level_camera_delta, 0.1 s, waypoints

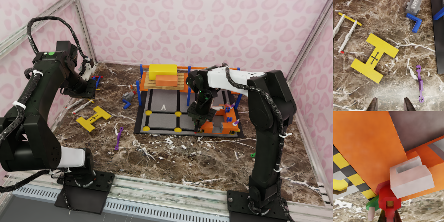R 137 671 529, -7 99 -10, 88 1 -48, 8. L -293 538 567, 6 91 42, 99 0 -15, 30. Camera 746, 0 74 67, 100 0 0

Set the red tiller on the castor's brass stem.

R500501501501499500512 L501499500500501500501
